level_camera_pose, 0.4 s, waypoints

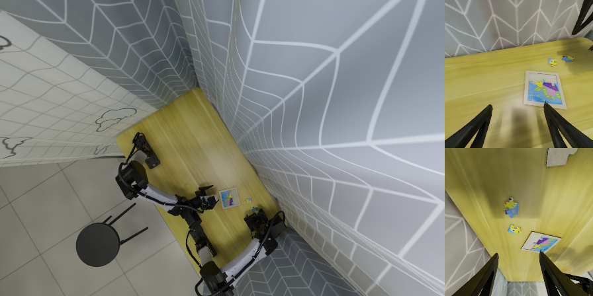R 160 978 -308, -11 98 18, -86 0 -52, 60. L -46 992 -209, 78 55 30, 35 1 -94, 77. Camera 1078, 0 100 4, 100 0 0
R540745173489598518414500448060 L488748198578555530535501406077

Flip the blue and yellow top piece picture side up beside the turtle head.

R540744170494599511413500451060
